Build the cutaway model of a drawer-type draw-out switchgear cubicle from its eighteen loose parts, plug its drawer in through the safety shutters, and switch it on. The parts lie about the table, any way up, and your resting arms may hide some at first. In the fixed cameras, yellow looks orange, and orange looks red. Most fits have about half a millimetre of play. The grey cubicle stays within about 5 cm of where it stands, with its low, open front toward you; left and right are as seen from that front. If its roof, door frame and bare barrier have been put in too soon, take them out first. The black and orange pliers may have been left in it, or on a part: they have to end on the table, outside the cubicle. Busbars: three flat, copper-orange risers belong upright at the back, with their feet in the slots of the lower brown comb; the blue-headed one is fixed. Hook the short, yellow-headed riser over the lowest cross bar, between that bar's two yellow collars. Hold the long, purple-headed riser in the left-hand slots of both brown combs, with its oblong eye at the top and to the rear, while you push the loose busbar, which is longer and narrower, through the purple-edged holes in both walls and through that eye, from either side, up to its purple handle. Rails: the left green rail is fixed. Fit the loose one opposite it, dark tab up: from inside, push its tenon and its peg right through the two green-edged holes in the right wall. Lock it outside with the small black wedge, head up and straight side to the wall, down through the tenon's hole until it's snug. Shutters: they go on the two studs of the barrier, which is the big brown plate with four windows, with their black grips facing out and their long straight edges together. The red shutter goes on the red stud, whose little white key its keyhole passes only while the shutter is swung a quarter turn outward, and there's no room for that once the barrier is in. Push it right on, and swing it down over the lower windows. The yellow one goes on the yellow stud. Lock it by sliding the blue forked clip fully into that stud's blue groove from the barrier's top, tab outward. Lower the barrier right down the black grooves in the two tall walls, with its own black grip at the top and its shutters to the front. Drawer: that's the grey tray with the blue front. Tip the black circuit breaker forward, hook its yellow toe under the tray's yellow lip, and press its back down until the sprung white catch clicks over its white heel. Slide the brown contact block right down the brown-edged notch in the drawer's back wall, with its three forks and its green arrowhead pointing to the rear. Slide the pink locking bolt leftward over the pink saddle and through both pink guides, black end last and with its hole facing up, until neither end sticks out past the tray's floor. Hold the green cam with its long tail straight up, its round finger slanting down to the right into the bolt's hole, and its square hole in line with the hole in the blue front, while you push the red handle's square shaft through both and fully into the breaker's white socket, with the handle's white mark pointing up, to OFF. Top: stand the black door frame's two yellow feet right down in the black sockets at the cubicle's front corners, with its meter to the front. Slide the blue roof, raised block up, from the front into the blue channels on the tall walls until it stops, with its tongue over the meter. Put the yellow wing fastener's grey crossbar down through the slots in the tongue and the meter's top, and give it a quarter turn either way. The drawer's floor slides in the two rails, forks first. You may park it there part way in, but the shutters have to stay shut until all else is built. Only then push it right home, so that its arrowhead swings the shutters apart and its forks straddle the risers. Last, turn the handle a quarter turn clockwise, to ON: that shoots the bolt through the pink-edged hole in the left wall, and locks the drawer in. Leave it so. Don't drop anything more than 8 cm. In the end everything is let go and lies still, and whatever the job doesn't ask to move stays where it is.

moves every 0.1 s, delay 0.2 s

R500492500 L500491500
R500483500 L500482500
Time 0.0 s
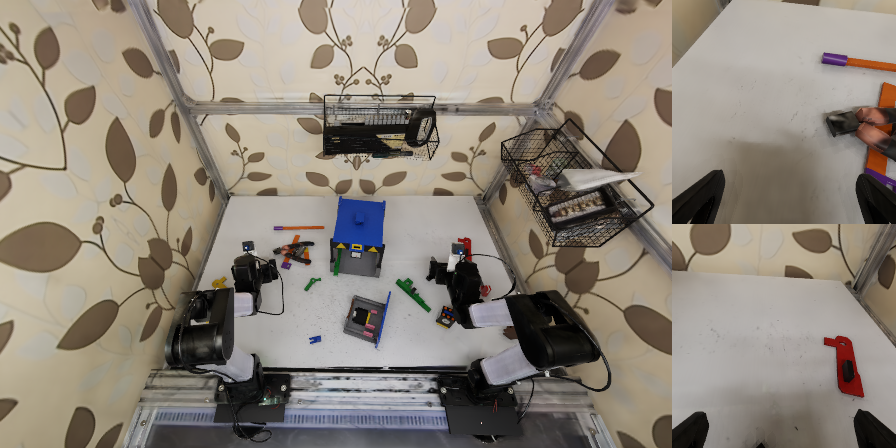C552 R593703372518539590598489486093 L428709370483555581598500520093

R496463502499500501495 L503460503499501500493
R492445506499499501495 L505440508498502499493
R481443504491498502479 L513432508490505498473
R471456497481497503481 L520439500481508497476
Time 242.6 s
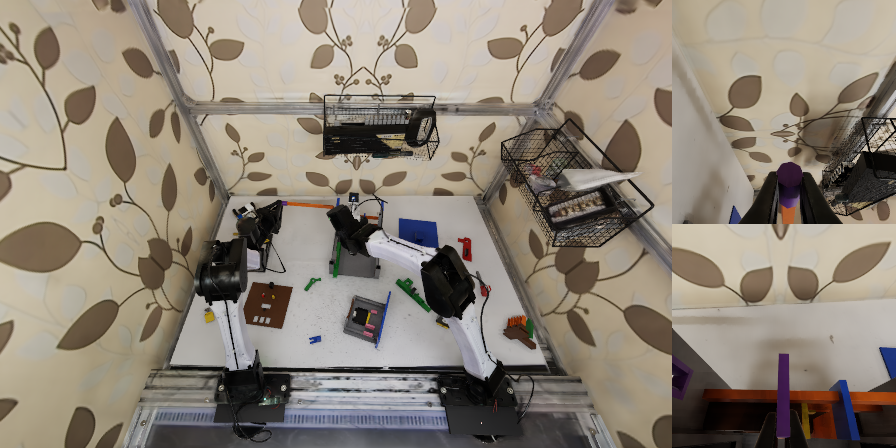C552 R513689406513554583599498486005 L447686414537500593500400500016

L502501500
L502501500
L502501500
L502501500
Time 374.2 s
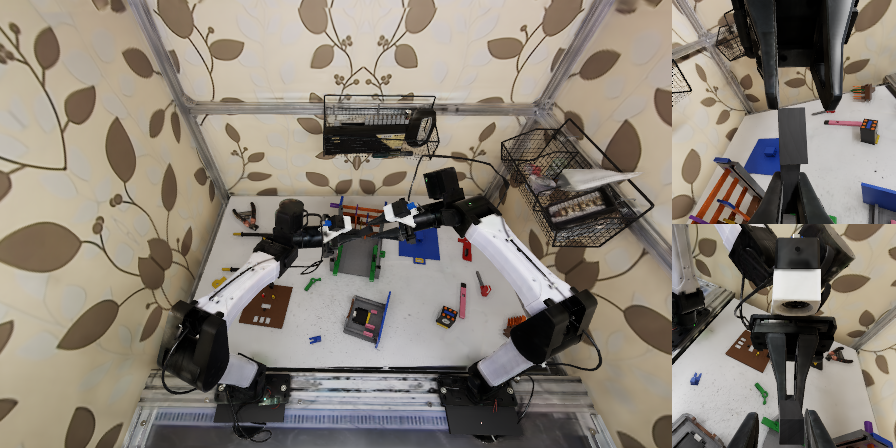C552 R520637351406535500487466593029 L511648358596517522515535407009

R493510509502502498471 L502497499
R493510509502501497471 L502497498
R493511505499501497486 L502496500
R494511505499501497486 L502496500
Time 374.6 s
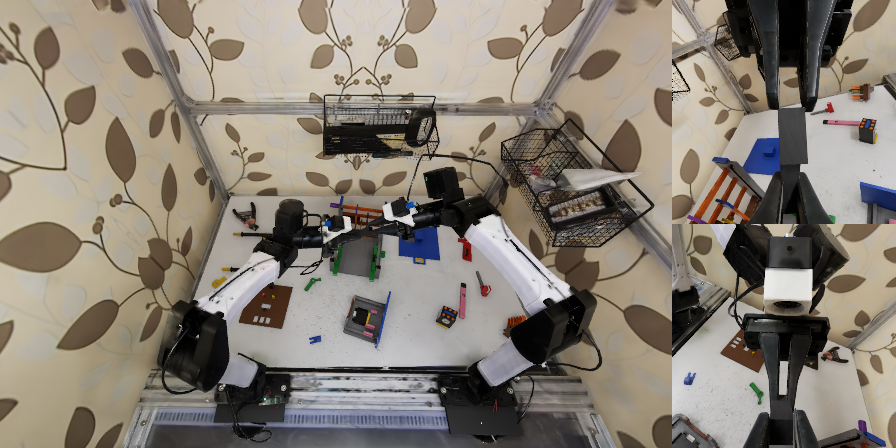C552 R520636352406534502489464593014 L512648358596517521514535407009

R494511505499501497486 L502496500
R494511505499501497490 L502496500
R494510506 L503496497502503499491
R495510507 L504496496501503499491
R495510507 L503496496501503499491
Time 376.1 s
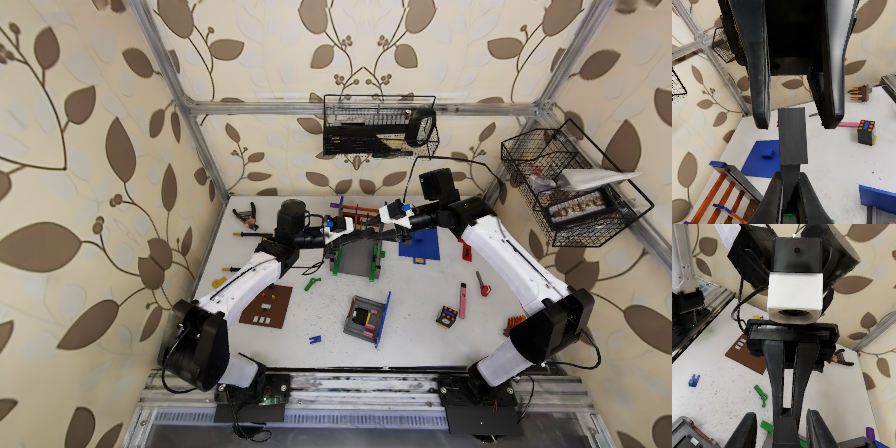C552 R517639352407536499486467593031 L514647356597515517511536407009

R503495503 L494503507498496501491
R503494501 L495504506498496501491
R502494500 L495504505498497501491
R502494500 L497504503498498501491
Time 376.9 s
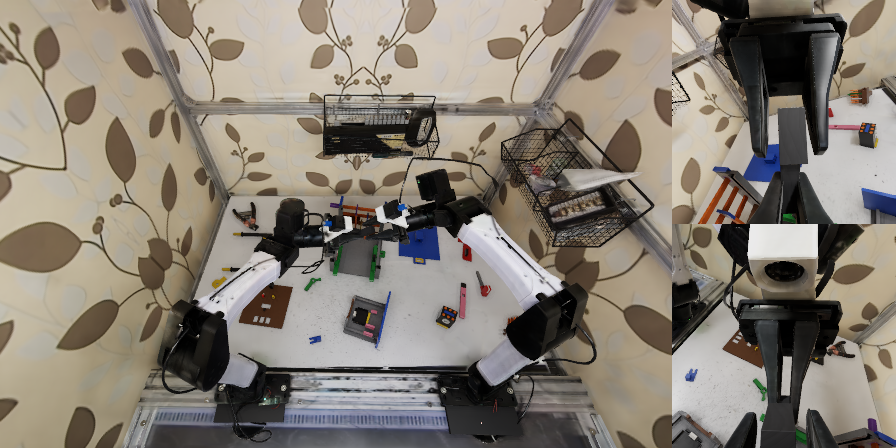C552 R517641353407538501488467594031 L513646357597515519513537408009

R500495498 L500502500
R500495498 L500502499
R500496498
R500497498
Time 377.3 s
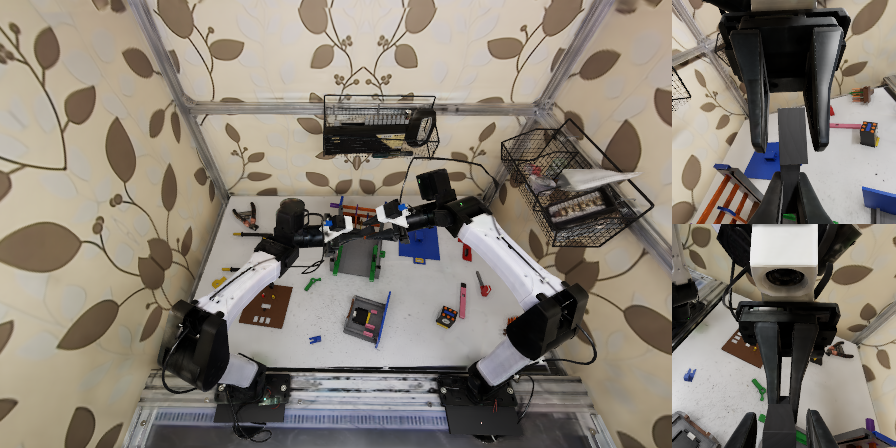C552 R517640353407537501488466593031 L513647357597515520513536408009

R500498499
hold
hold
hold
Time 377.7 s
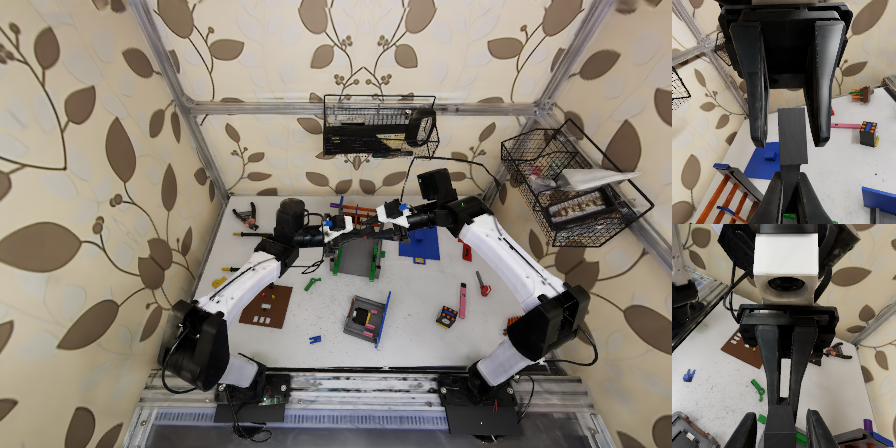C552 R517639353407537502488465593031 L513647357597515520513536408009

R505499499
R511497500
R516495500
R518495498
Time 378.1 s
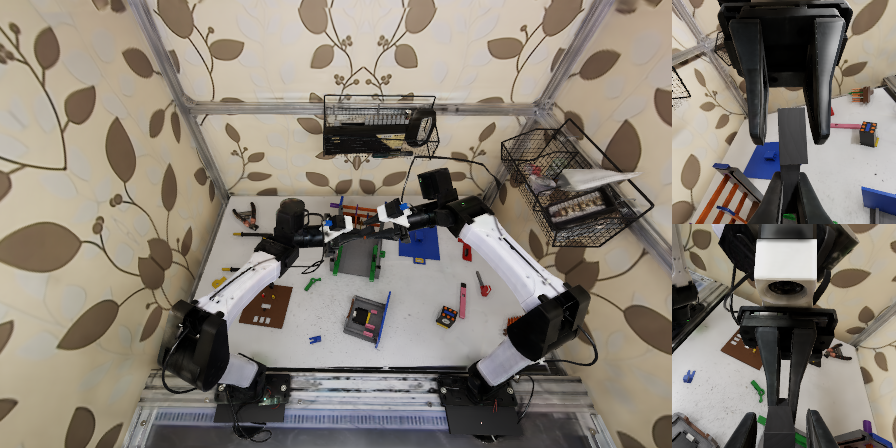C552 R518639354407536502488465593031 L513647357597515520513536408009

R516498496
R513500495
R510501495
R509501495
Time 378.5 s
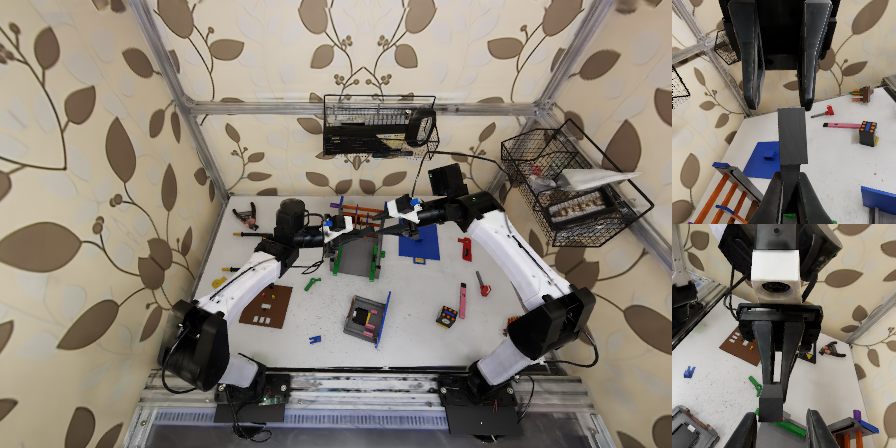C552 R524636355407536503489464593031 L513647357597516520514536408009

R509501495
R509501496
R509502496
R506504497
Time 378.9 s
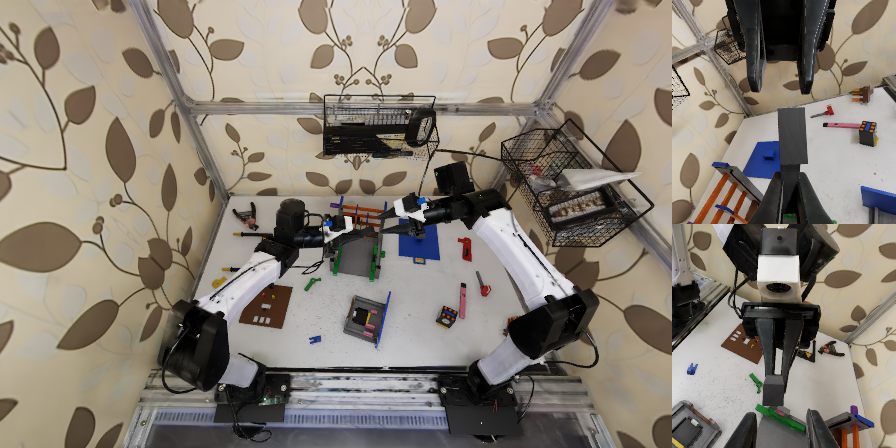C552 R527635354407536503489464593031 L513647357597516520514536408009

R503505497
R501506497
R500506498
R500506498
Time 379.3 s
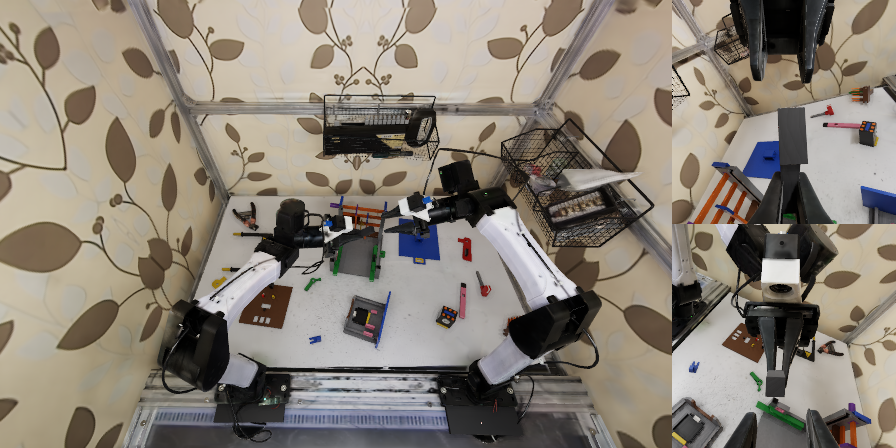C552 R528634354407536503489464592031 L513647357597516520514536408009

R500506499
R500505499
R499505500
R499504501
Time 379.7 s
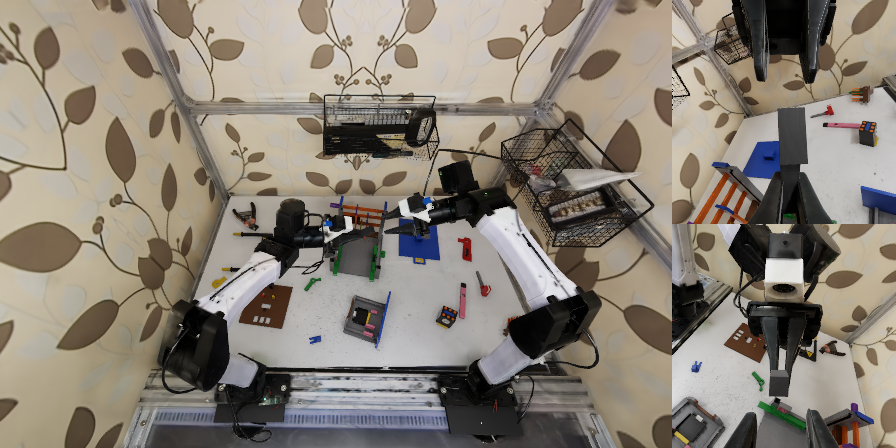C552 R528634353407536502488464593031 L513647357597516520514536408009

R499504502
R499504502
R499504502
R499503502
R499502501
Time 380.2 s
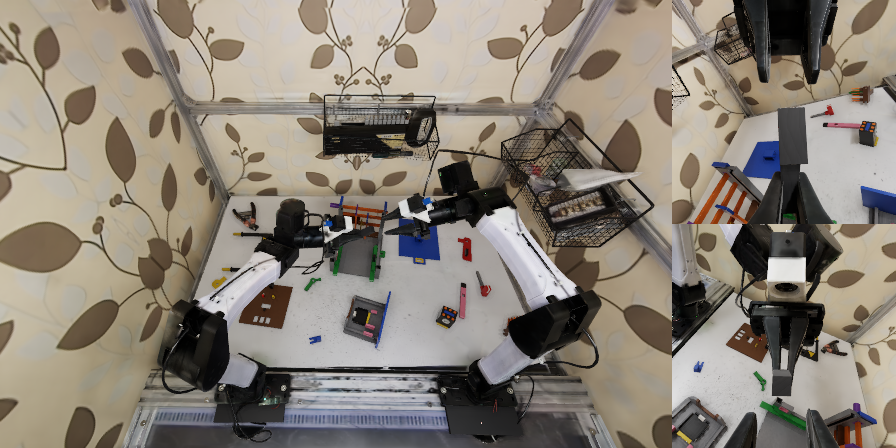C552 R528635353407536501488465593031 L513647357597516520514536408009

hold
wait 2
R509496502500500499500 L492498503
R517492503 L485497505
R521490503500499498500 L481497507
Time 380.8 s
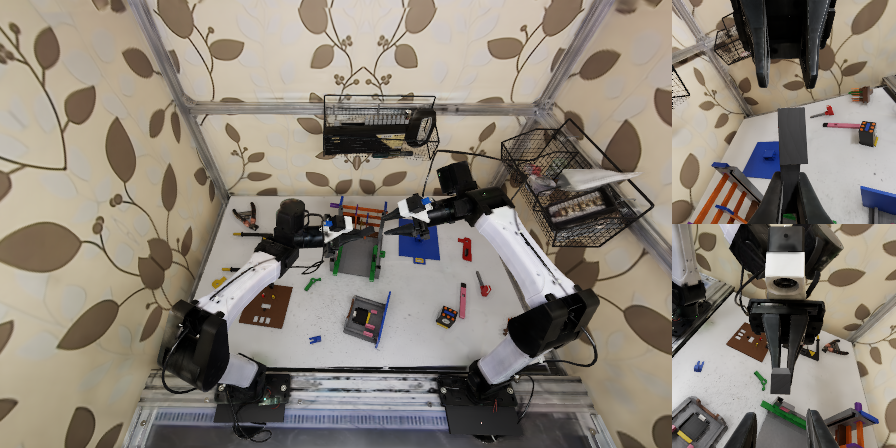C552 R528635353407537501487466593031 L512647357597515520513536407009

R517494499 L486496505
R504499493498498498500 L498495499501500500491
R495502489497498499500 L506493495
R492502491497499499500 L509492495501499499491
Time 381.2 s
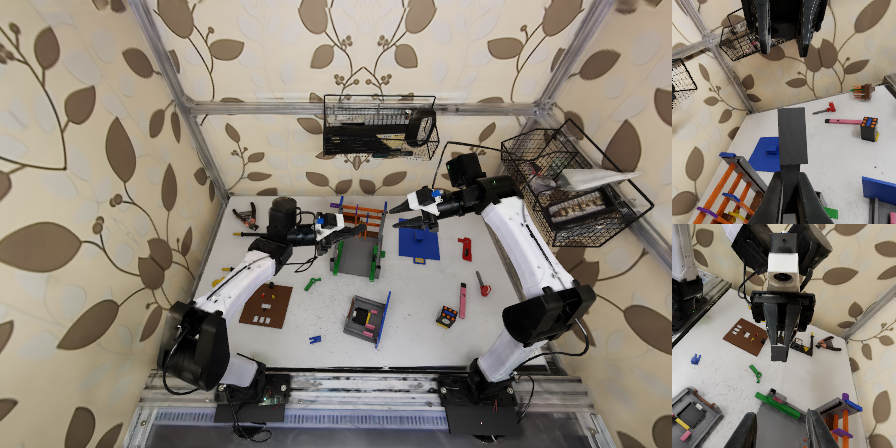C552 R534632356407538502488464593031 L507648359597516521514535407009

R490502491 L509494496
R490500492 L509497499
R491499492 L508499501499496499491
R491498492 L508499501499496499491
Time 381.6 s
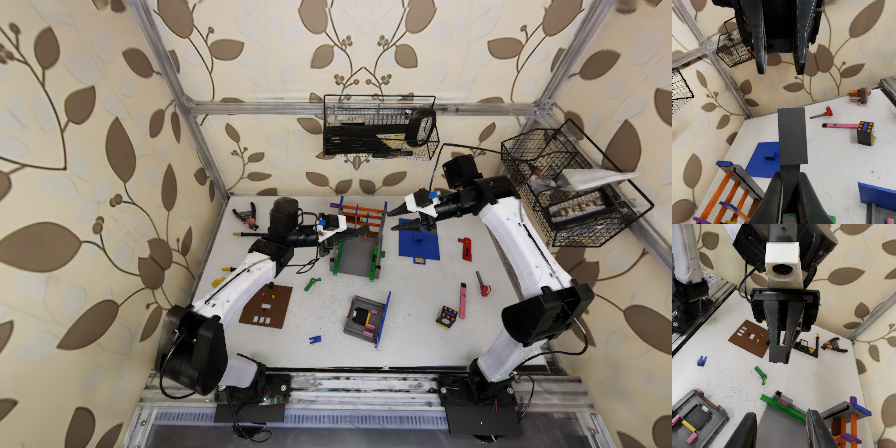C552 R531633355407538499486467593031 L510645356597514519513536408009

R493497493 L506499502499496499491
R496496494 L503498504500496500491
R499496495 L501498505500497500491
R500497495 L501499505
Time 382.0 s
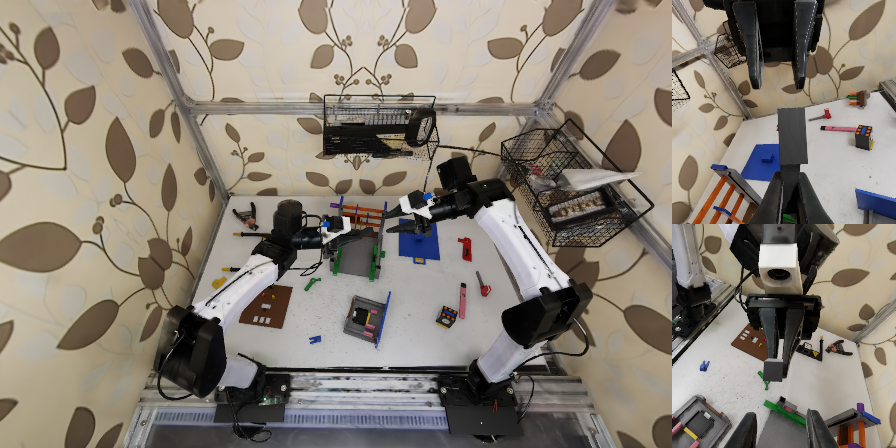C552 R529634354407537498485468594031 L512645355597514520514535407009

R500497495 L501499504
R500497495 L501499504
R500497495 L501499504
R501498497 L501499503
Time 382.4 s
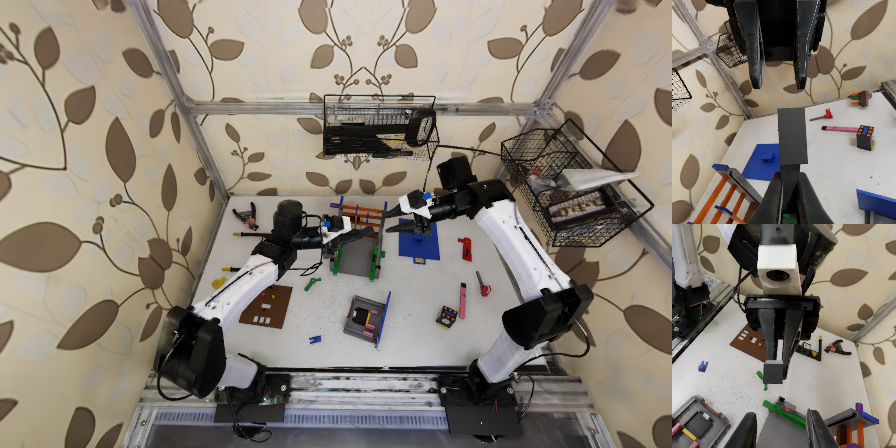C552 R529633353407538499486467594031 L512645356597514521515535407009

L500498502
R500502501 L500498502
R500502501 L500498501
R500502501 L500498501
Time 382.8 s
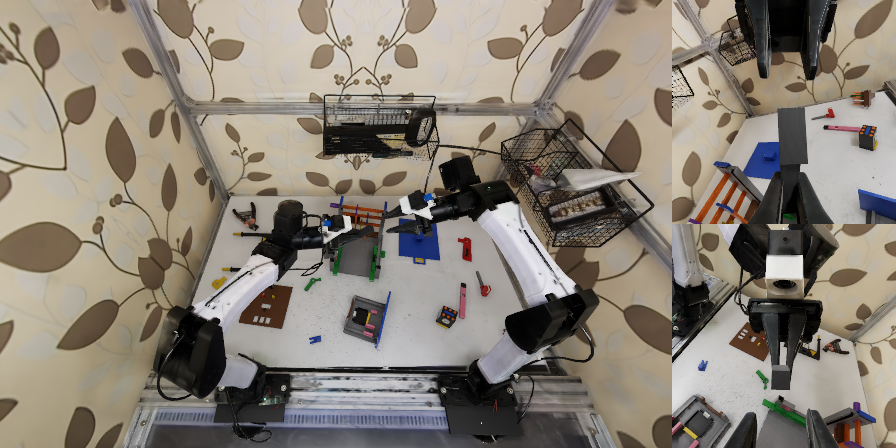C552 R529632352408539501487466593031 L512646356596515522516534407009

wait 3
R494504500498499501500
R489506500497498502500
R484508500497498502500
R483505501498498503500
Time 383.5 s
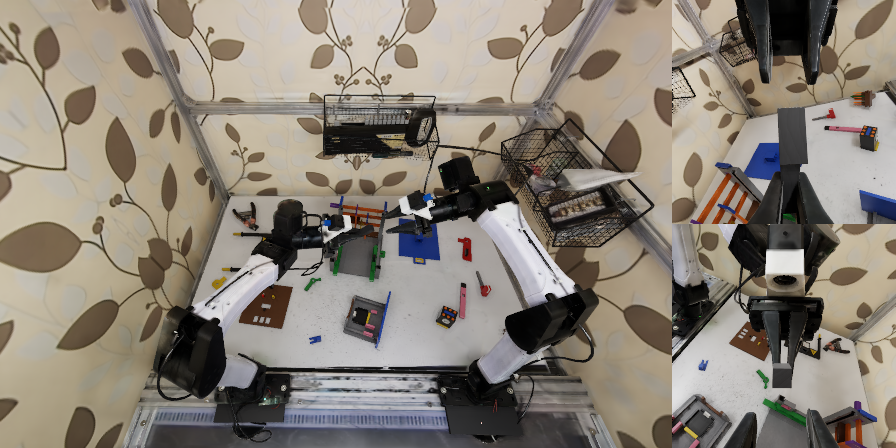C552 R528634352408539500486468594031 L512645356596514522516535408009

R486503502
R488501503
R490500502
R491499502
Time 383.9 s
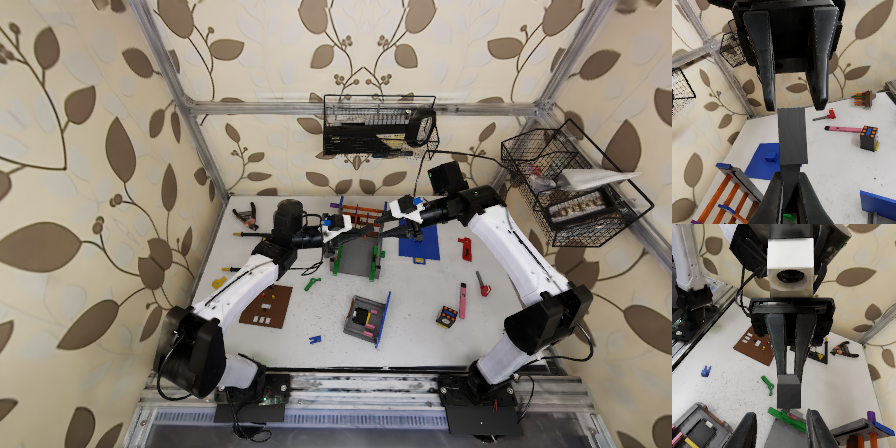C552 R523636352407538497485470594031 L512645356596514522516535408009

R492499501
R492499502
R493499501
R495499501
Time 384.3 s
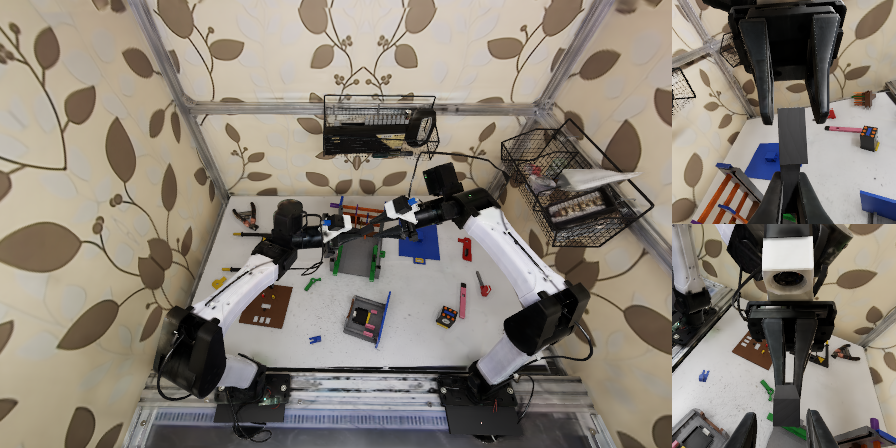C552 R521637352407537496485470594031 L512645356596514522516535408009

R497498501
R499498501
R499496501502501500469
R499496500502500500469
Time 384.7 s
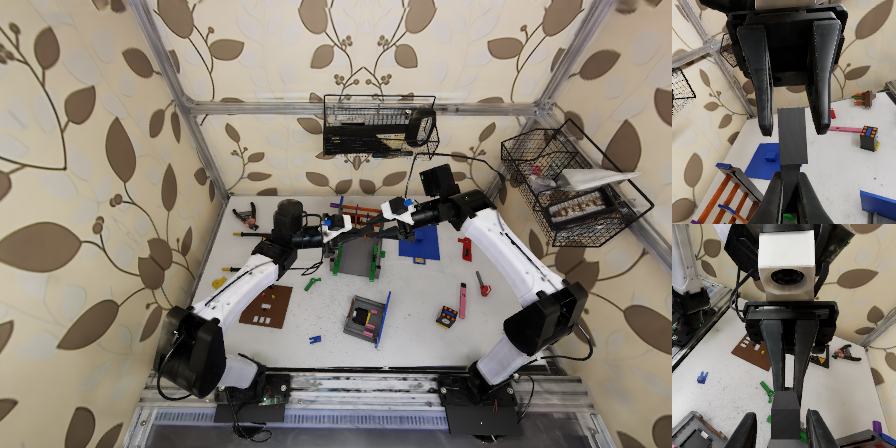C552 R519638352407537497485471594031 L512645356596514522516535408009

R500497499501500500486
R500497499501500500486
R500497499501500500486
R500497499
R500497499
R500497500
R500497500
R500497500
R500497499
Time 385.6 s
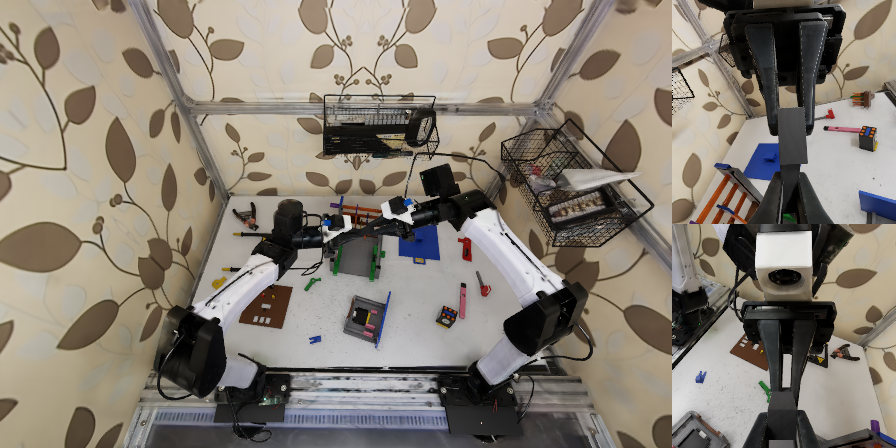C552 R519637352407537497485470594015 L512645356597514522516535408009

R500498499
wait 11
L500501500500499500514
L500502500500499500514
L500501500500500500512
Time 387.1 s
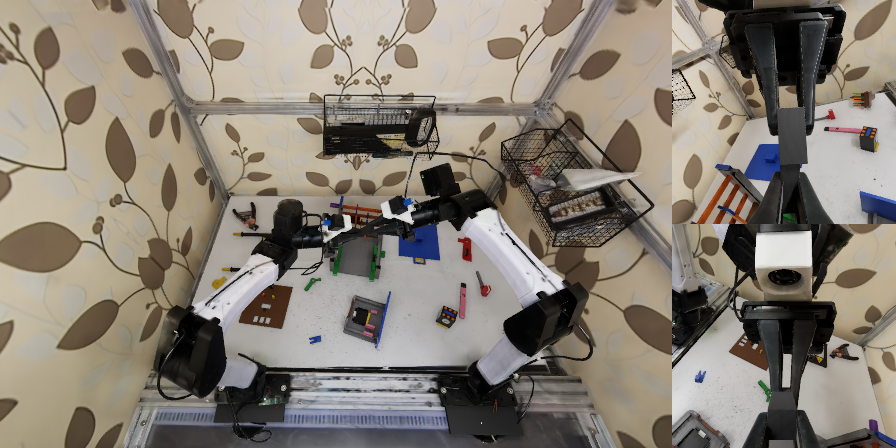C552 R519637352407537498485470594015 L512645356597514522516535408010

hold
R500502502
R500502502 L500501498
R500502502 L500501498
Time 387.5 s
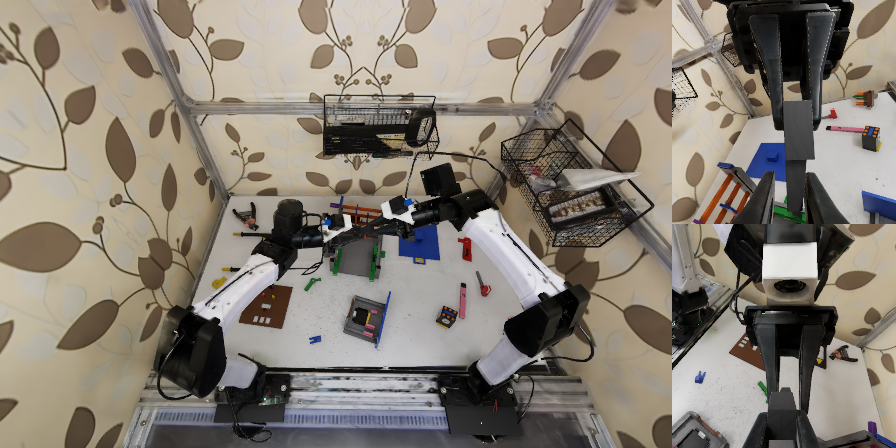C552 R519636352407537498485469594015 L512645357596514523517535408022

R500502502
R500502502 L496501498
R500502502 L491501497500502500500
R500502502 L486500495
R500502502 L483497493
R500502502 L485497491
R500502502 L488495490
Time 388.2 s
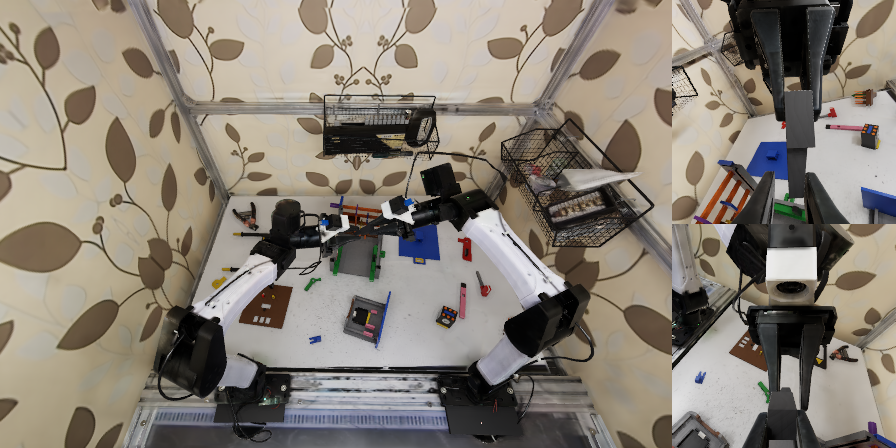C552 R519636352407537497485469594015 L509646357596514523517535408022

R500502502 L489495490
R500502502 L489497492
R500502502 L489497492499501500500
R500502502 L489497492
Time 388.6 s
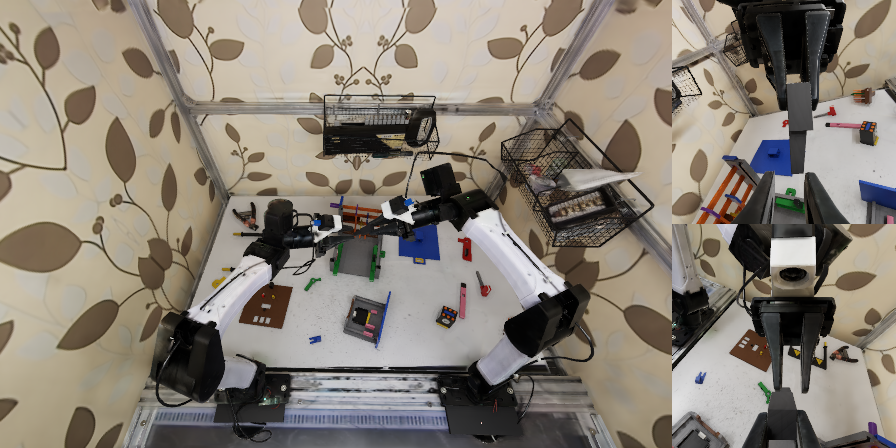C552 R519636352407537497485469594015 L506644357596514523516536408022

R499502501 L490497492
L493497492
L496499493
L498499493
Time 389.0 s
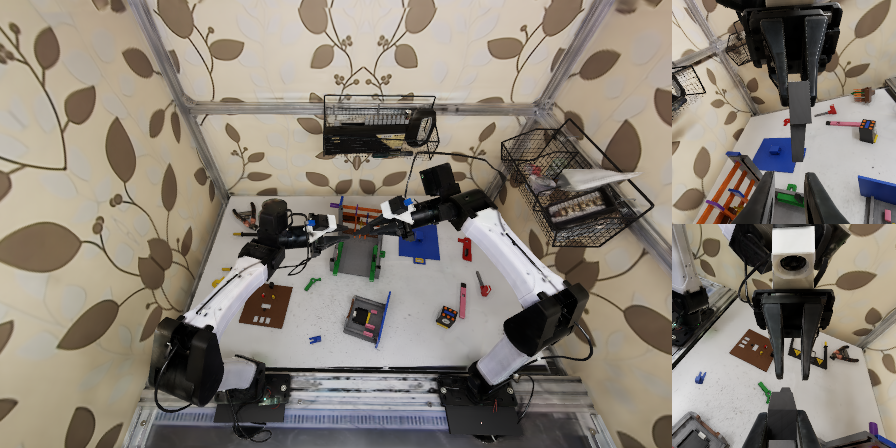C552 R519637352407537497485469594015 L503644356596513523517536408022

L498499494
L498499494
L498499494
L498499495
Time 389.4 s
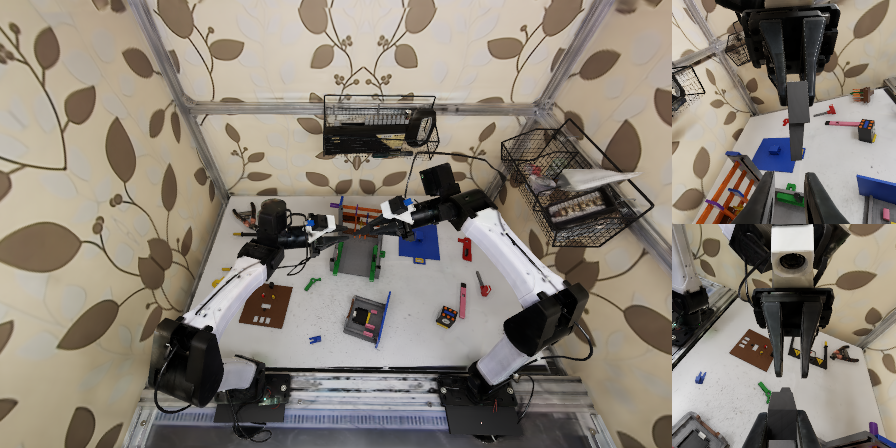C552 R519637352407537497485469594015 L503644356596514522516536408022

L498499497
hold
hold
hold
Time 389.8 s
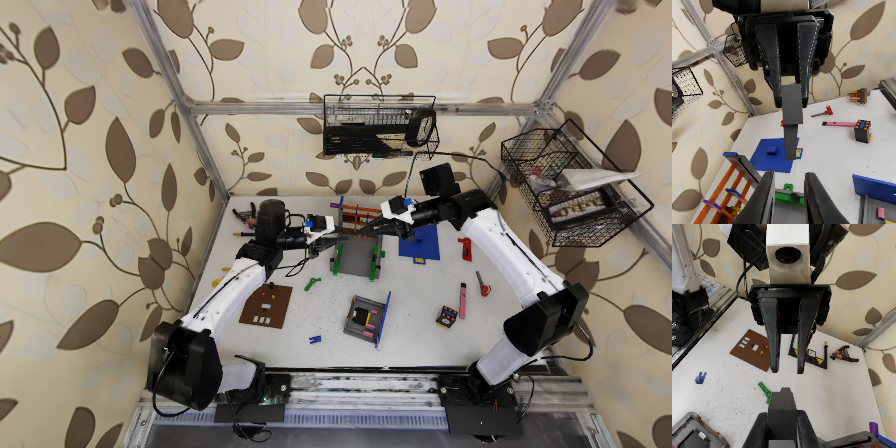C552 R519637352407537497485469594015 L502644354597514522516535408022

hold
R502511509498503497490 L492503503499496501500
R504521519496506494490 L483506505497494503500
R506532527495509491490 L472511507495491504500
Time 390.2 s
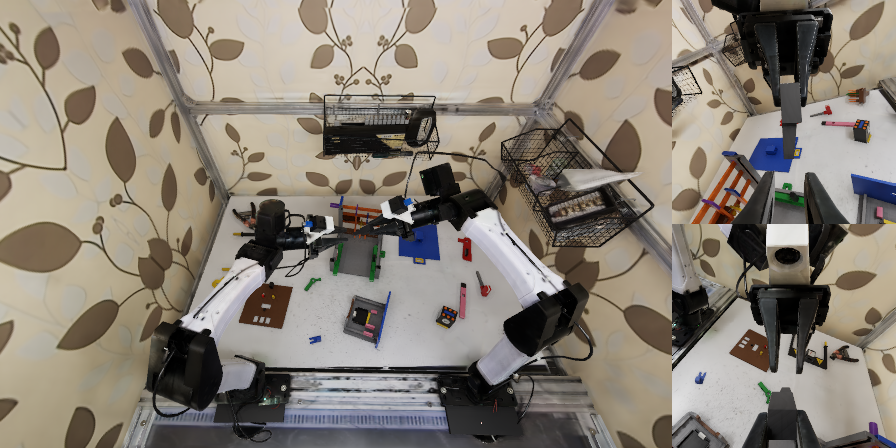C552 R519637352407537497485469594015 L502644354597514522516535408022

R509540532494511488490 L466514508494489505500
R511539532494512487490 L465517506493489506500
R512540530494512486490 L464519503492489506500
R514540529494512485490 L464520500491489506500
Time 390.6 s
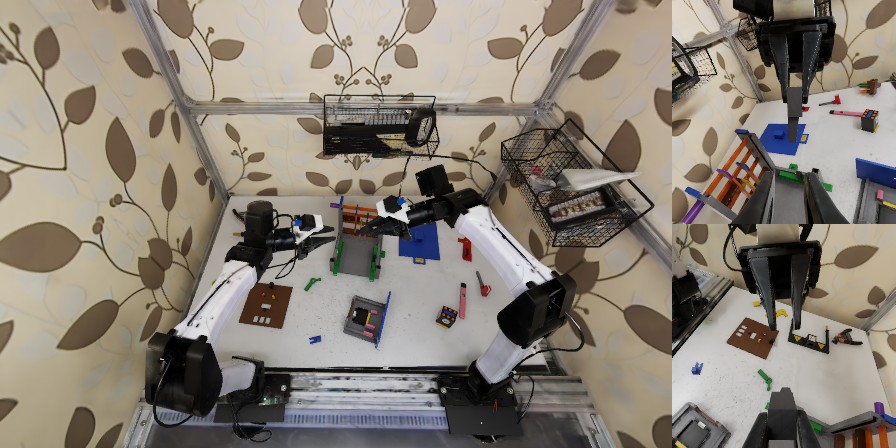C552 R520647360410544501490477597015 L491646357593519532525531408022

R515540527494512485490 L464520498491489505500
R517540526494511485490 L464520495490490505500
R518540524494511485490 L464521492489490504500
R519540523494511485490 L466520491489490504500
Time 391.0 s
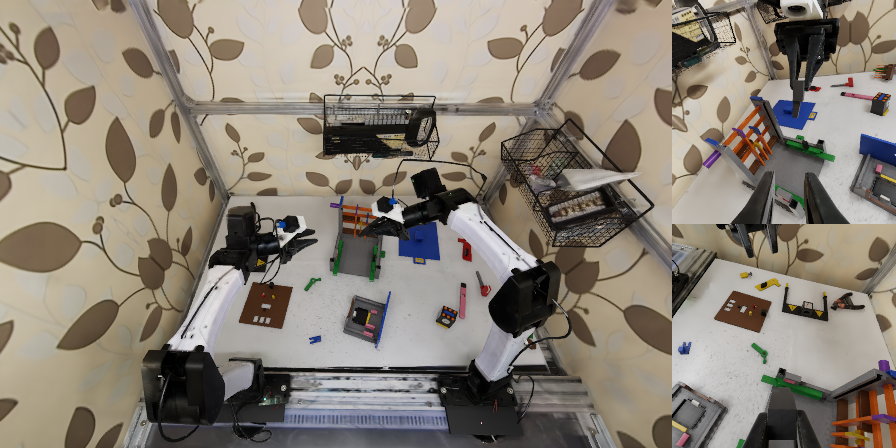C552 R523659368417555506497484599015 L479651357587526542536526410022

R521541522493511484490 L468519486489490503500
R522542521493511484490 L469519483489490502500
R523542520493510484490 L470519482488490502500
R525542517493510483490 L472518479488490501500
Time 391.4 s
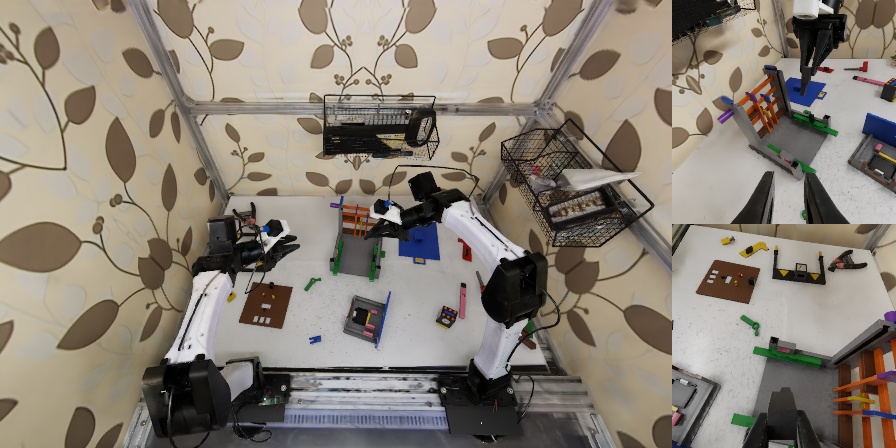C552 R527671375426566510505491599015 L466655354580533551547520414022

R526541515493509483490 L474518477487491500500
R526538513493509484490 L477517477488491500500
R520528509495507488490 L486513482490495499500
R519524507496506489490 L491511483491496499500
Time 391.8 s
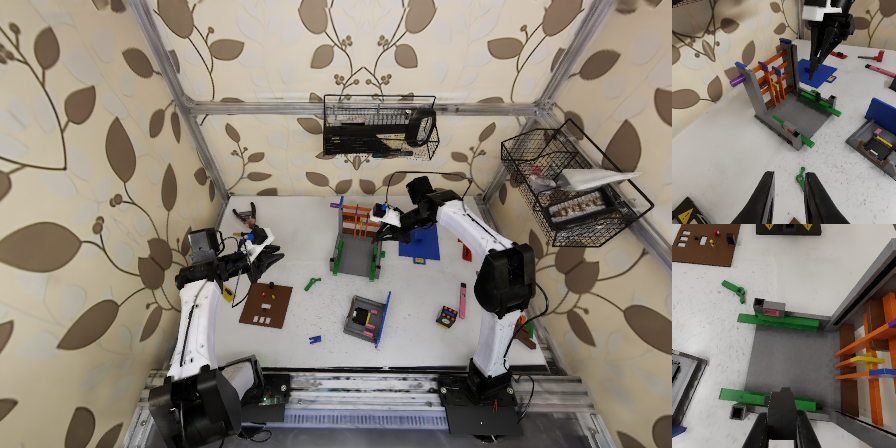C552 R533684380436576510512496599015 L456659349572539558558512419022

R517521505496504490490 L493510484492496498500
R516521504496504490490 L492508484493496498500
R515521503496504491490 L494508486494496498500
R514518502496503492490 L496507488494497498500
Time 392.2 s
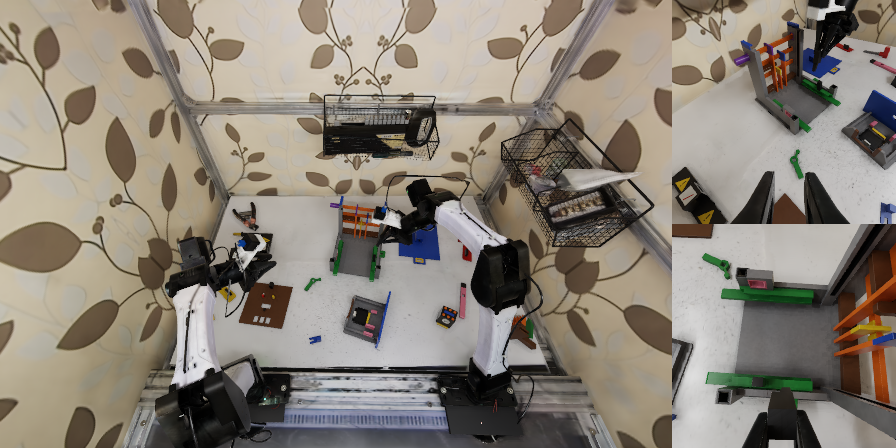C552 R536690383443581511516498599015 L452662344568542559563507423022

R512513501497503493490 L498505491495499498500
R509514500497502494490 L500503494496500499500
R507513499498501495490 L501502497497501499500
R505514499498501496490 L501501499
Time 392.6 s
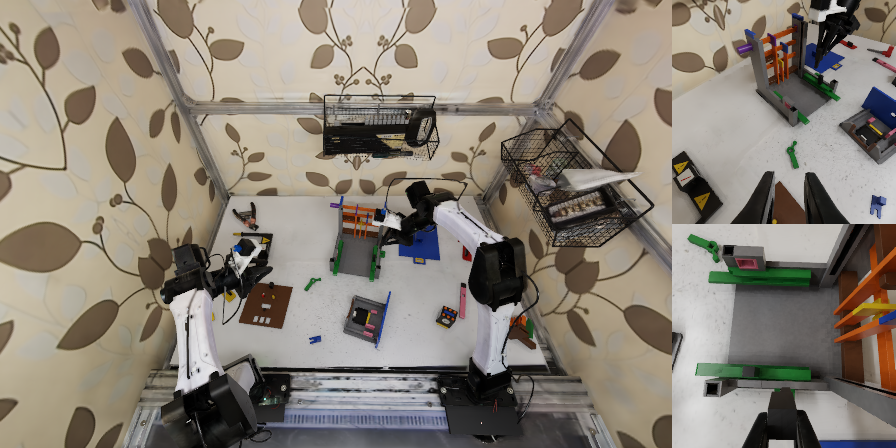C552 R538693384446584510518499598015 L450663342567544560565503424022

R504516499498501497490
R504517498498501497490
R504516497497501497490
R504513497497500497490
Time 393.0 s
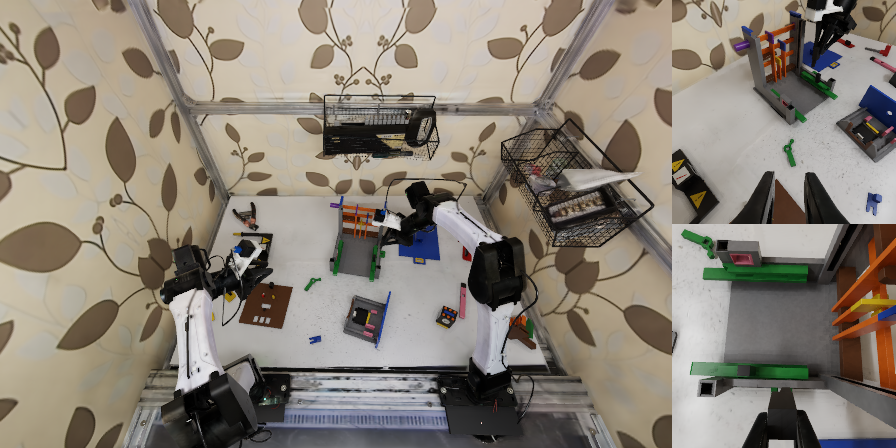C552 R538694384447584511519499598015 L451664341568545559565502424022

R505511497498500497490 L500497501
R504510497498500497490 L500497501
R504509497498500497490
R504508497498500497490
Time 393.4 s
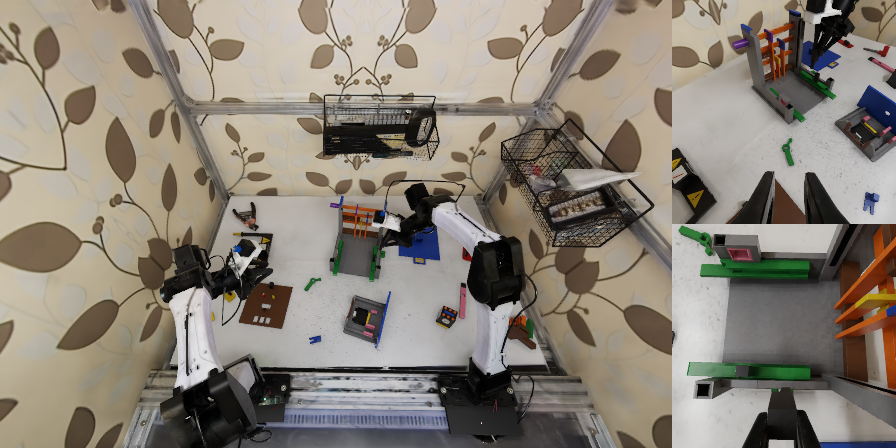C552 R538696384447584511519499598015 L451664341568545558565501424022

R504507497498500497490
R503505497
R502503497
R501501497
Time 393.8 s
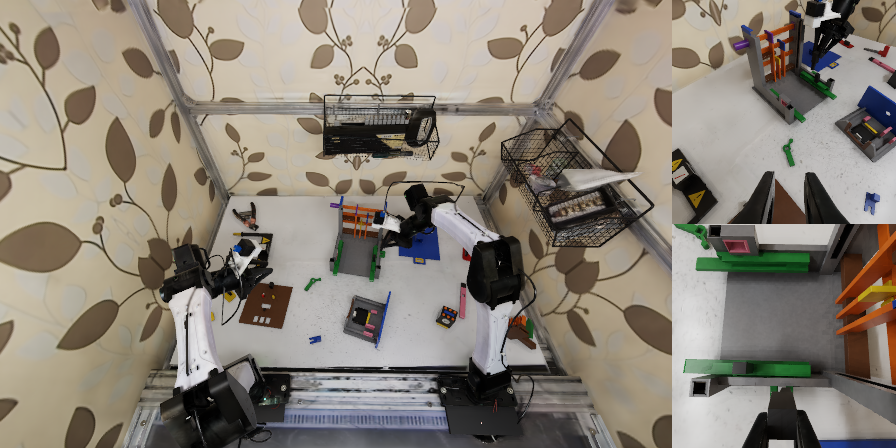C552 R539698384449585510519500598015 L450664341568545558565501424022

R500500498
hold
hold
hold
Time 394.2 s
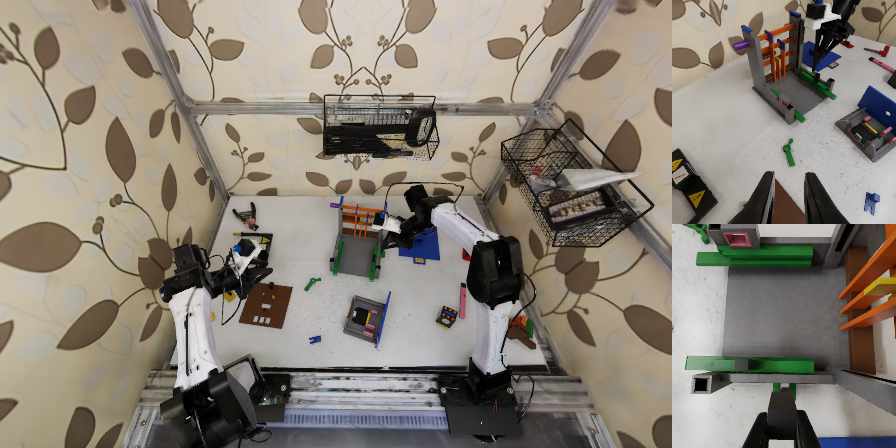C552 R539698383450586509519501598015 L450664341568545558565501424022

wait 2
R499501501
R499503502501500501490
R499505502
R499507502
R498506503
R498504503
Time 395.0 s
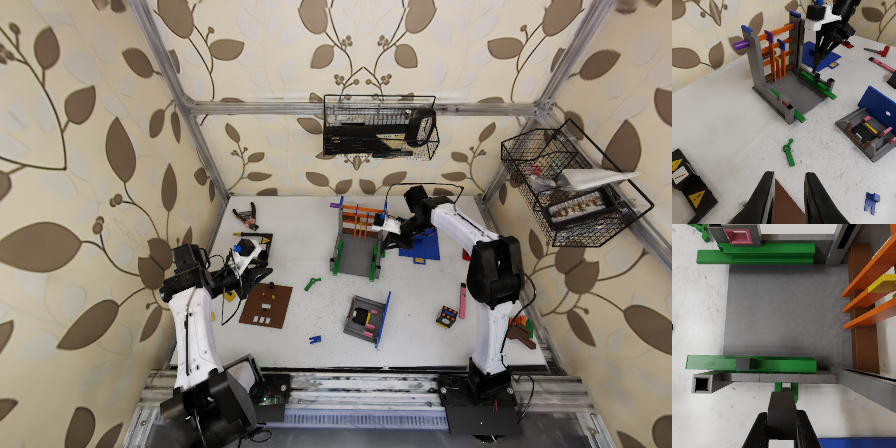C552 R540699383450586509519502598015 L450664341568545558565501424022

R498503503
R498502503
R498502503
R498502503
